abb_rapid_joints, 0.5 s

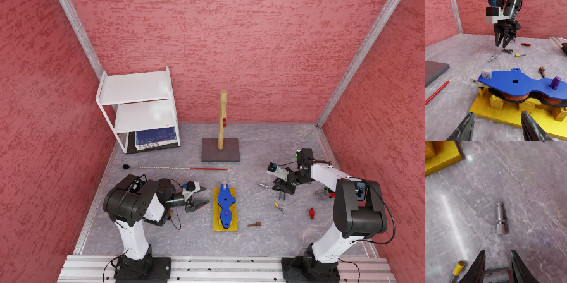R joints -2 99 56 -37 -31 -65, 324 -232 52, 18 49 -85, 91 -40 -4, 30. L joints -15 107 16 71 58 17, 260 86 80, 26 -95 -18, -97 -26 0, 54. Camera -116 57 901, 63 0 -77, 1 -100 1
T_ROB_R: MoveAbsJ [-1.9,98.7,56.1,-36.9,-30.5,-64.8], vmax, fine, tool0;
T_ROB_R: g_MoveTo 30.0;
T_ROB_L: MoveAbsJ [-15.4,106.7,16.4,71.1,58.2,16.9], vmax, fine, tool0;
T_ROB_L: g_MoveTo 53.6;

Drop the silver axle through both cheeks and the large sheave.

T_ROB_R: MoveAbsJ [-3.3,99.3,55.4,-34.4,-34.0,-68.8], vmax, fine, tool0;
T_ROB_R: g_MoveTo 29.5;
T_ROB_L: g_MoveTo 52.8;
